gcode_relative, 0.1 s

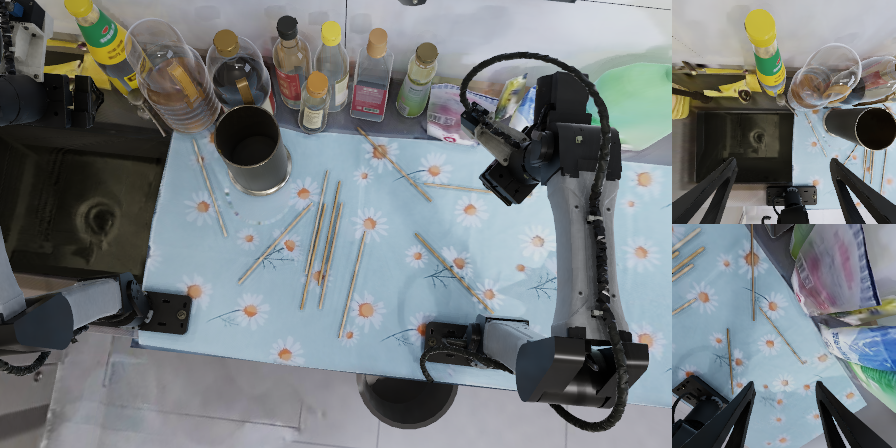R 272 -285 179, 19 11 -98, 79 -60 9, 63. L 274 352 300, 46 -3 -89, 0 -100 3, 93. Camera -8 -53 1021, 19 2 -98, 11 -99 0

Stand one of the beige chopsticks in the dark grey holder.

T1 G91 G1 X3.6 Y11.6 Z-22.7 A-2.5 B0.4 C6.1 S53.0
